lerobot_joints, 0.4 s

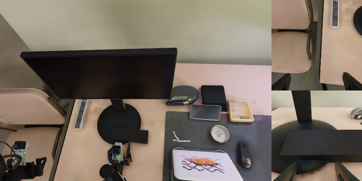R joints 45 128 34 73 48 14, 372 -32 24, 97 -7 -23, -7 -100 1, 67. L joints 26 58 50 -47 14 19, 256 311 182, 60 4 -80, 6 -100 0, 90. Camera 142 -205 985, 49 11 -86, 7 -99 -9
{"right_j1.pos": 45.2, "right_j2.pos": 127.6, "right_j3.pos": 34.5, "right_j4.pos": 73.2, "right_j5.pos": 47.8, "right_j6.pos": 14.5, "right_grip.pos": 73, "left_j1.pos": 26.1, "left_j2.pos": 57.7, "left_j3.pos": 49.8, "left_j4.pos": -47.4, "left_j5.pos": 13.5, "left_j6.pos": 18.5, "left_grip.pos": 98}

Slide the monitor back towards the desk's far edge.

{"right_j1.pos": 45.1, "right_j2.pos": 128.0, "right_j3.pos": 36.4, "right_j4.pos": 71.7, "right_j5.pos": 47.8, "right_j6.pos": 14.5, "right_grip.pos": 73, "left_j1.pos": 26.1, "left_j2.pos": 57.7, "left_j3.pos": 49.8, "left_j4.pos": -47.4, "left_j5.pos": 13.5, "left_j6.pos": 18.5, "left_grip.pos": 97}
